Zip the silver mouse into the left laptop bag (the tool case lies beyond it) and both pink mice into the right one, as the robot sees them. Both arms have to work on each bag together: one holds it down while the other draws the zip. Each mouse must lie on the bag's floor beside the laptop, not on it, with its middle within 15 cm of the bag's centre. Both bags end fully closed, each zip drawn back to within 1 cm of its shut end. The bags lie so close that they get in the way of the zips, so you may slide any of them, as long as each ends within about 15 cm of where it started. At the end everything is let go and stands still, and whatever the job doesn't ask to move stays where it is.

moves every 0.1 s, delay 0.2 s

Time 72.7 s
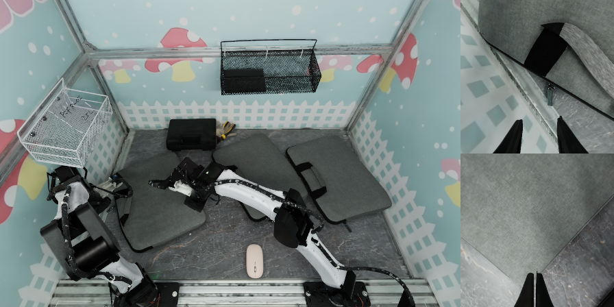C552 R468702346466593513534500594000 L383705349488593535575532442036

hold
hold
hold
hold
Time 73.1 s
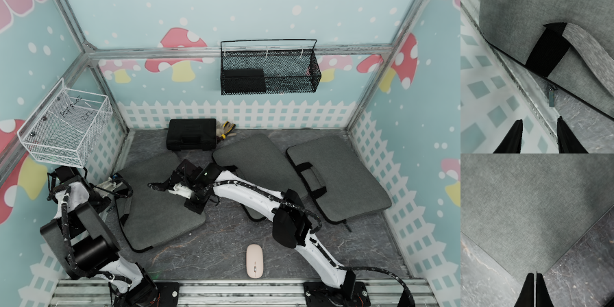C552 R468704344467594510532501595000 L383706350487593535575532442036

hold
R500498501
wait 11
R493508504501507500500
R485517508500515500500
R479527509500516500500 L500510496497499497500
R477538506500515499500 L499520492493498495500
R487539501499510497500 L498528490490498494500
R492532500500507498500 L497530490489497494500
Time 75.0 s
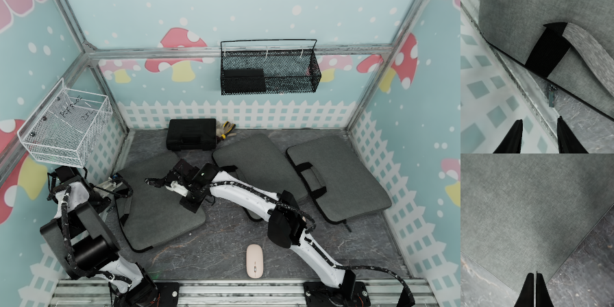C552 R464706347466593514541502591000 L383707350488593534575531442036

R500526499499504497500 L497525494491498496500
R505526498499503495500 L498519499494498498500
R510530495497502493500 L499516501496499499500
R509528495497501493500 L499510502
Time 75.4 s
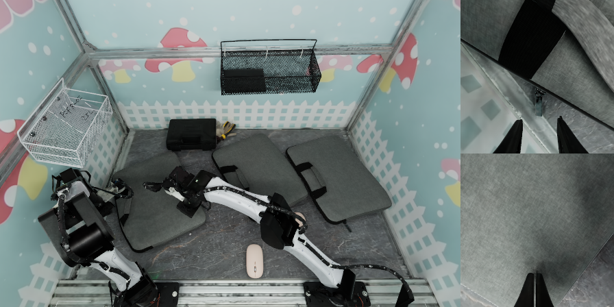C552 R462713347469594514547502588000 L383716347494597524578520441036

R509529494497501492500 L498506503
R510529494497501492500 L499504504499500500500
R511530493497501492500 L500505505
R512533493496501491500 L500505505
